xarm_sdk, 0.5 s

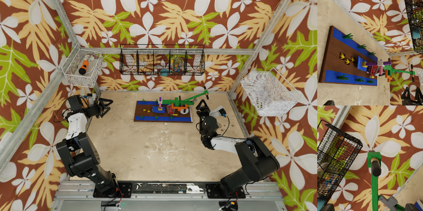R 428 -224 227, 98 -18 8, -3 -55 -84, 70. L 416 359 227, 69 -63 -35, 4 -45 89, 69. Camera -109 64 874, 63 0 -78, 0 -100 1
right.set_servo_cartesian([427.9, -223.8, 226.6, -84.4, -32.7, -103.6])
right.set_gripper_position(643)
left.set_servo_cartesian([415.9, 359.3, 227.1, 111.5, -16.6, 41.2])
left.set_gripper_position(637)

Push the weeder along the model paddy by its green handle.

right.set_servo_cartesian([399.3, -217.3, 231.6, -86.0, -33.7, -101.8])
left.set_servo_cartesian([411.0, 355.1, 228.2, 110.8, -16.1, 40.3])
left.set_gripper_position(641)
